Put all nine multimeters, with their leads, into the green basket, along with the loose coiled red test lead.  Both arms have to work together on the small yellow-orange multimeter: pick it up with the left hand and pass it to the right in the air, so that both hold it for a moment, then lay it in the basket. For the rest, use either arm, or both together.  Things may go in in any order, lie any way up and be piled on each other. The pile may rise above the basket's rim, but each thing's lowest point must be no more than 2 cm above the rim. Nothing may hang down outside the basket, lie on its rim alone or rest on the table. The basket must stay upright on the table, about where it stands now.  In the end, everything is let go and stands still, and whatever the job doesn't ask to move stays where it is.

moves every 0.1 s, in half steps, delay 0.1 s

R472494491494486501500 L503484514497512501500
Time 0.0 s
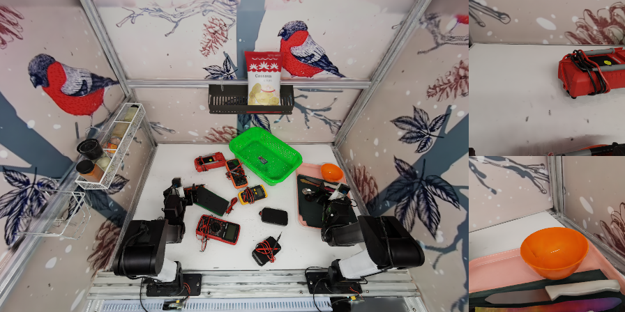C551 R616691361539516591590512459089 L439696365498525597600499502089

R445488485488474504500 L508466527494522501500
R407484473479456503500 L516458552492542502500
R377492468469442503500 L522454571492558502500
R353524454454428500500 L534480581482578505500
R341544443444420494500 L546508582474590506500
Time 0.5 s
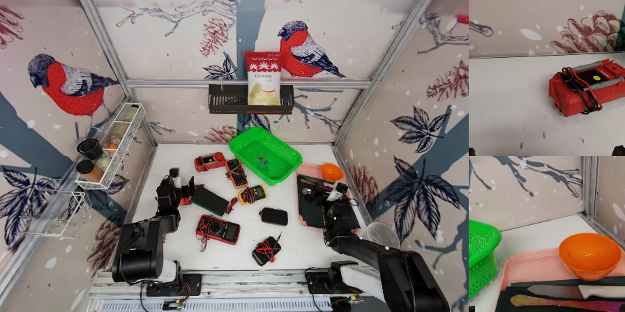C551 R599682357515518597598513483089 L438687377516527595599500483089

R330552433443416488500 L554524580470600509500
R328552422446412483500 L558526571472602510500
R330552412451414479500 L556526557474598509500
R338544407460414478500 L553530543477592509500
R339536406468416476500 L547534527478582507500
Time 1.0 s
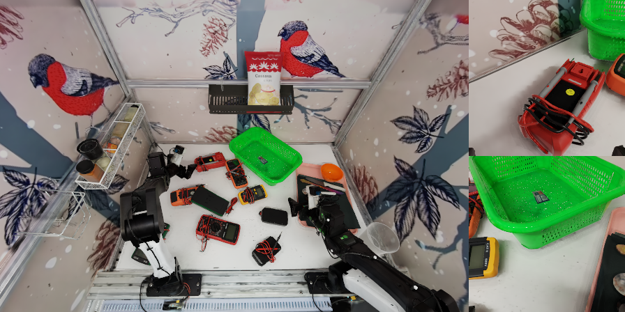C551 R560690342460547579591508541089 L445688402562543566572503431089

R345528408475416476500 L541536518479574505500
R346524410481418475500 L537536506479564503500
R347518411487420477500 L536530500480558501500
R351516414492422480500 L533530491481548499500
R351512416495422482500 L536526486482544498500
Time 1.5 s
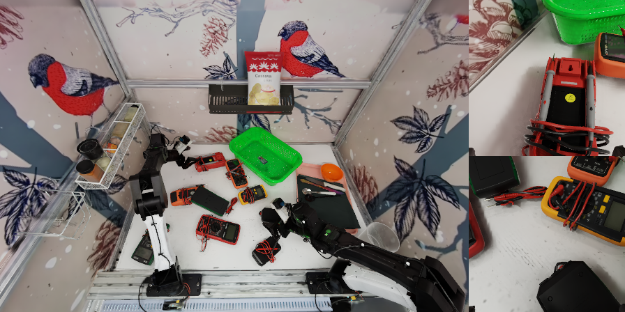C551 R531697325437564545561505579089 L446692413574551543548504412089

R370516432498434484500 L537528477482534495500
R387516443502442489500 L537526474483528493500
R420522465504462493500 L536534471484520492500
R441524484506474499500 L535536477487514491500
R461506498507486504500 L530526481490510491500
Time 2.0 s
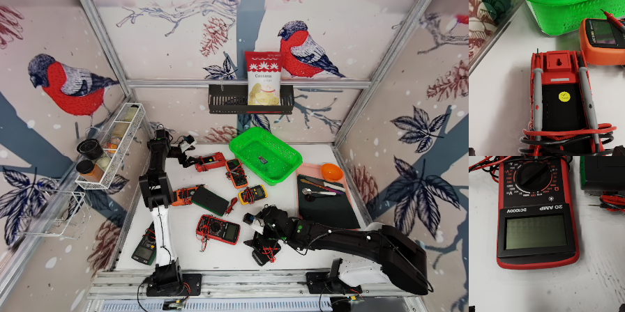C551 R512706313435573520532503595089 L451697414578555529534501406089

R471488504507492507500 L522516486492508490500
R475474505508494510500 L516512487492506490500
R476474503506494509500 L512508489492504490500
R479478503504494508500 L512502489495504489500
R480478501504496508500 L511500491497504491500
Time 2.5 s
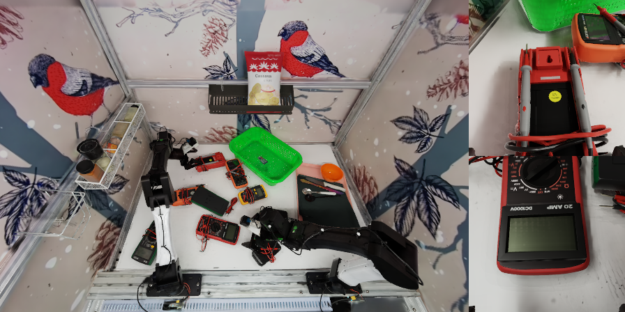C551 R511706314434572520530502595089 L452699413579555527533499406089

R484482502503496507500 L510500492497504491500
R491492499 L509502494497502493500
R497496501 L505502496
L502500497
hold
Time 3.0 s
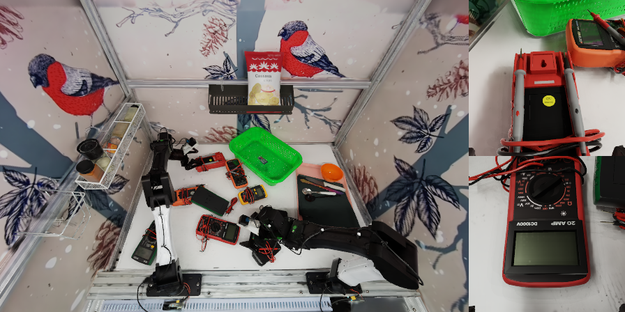C551 R509704314431570519528502596089 L453699412581552525532496405089

hold
L500496500
L501492503
L499490504
L499488504
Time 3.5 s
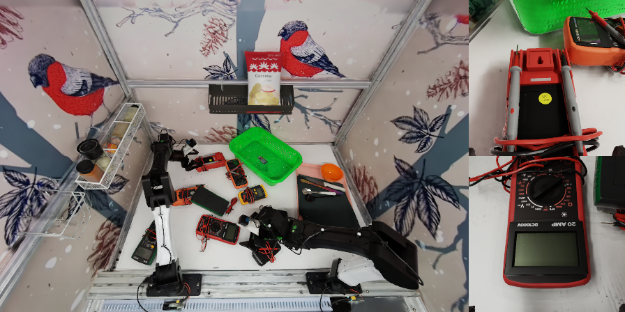C551 R508704314431570519528502596089 L454701411582552525532495405089

L501488503
R485522504 L498488503
R469542506500498500500 L499490502
R466552508 L499490502
R469544506 L499490502
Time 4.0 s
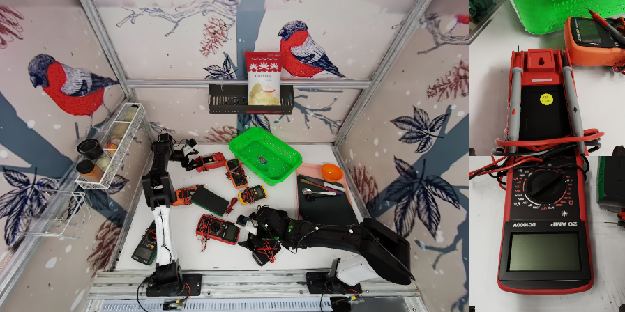C551 R506710315433572518528502596089 L454701412582552525532495405089

R469526506504500505500 L499490502
R470518509506500506500 L499490502
R470520509504500505500 L499490502
R472522510 L499490502
R470522509 L500492500
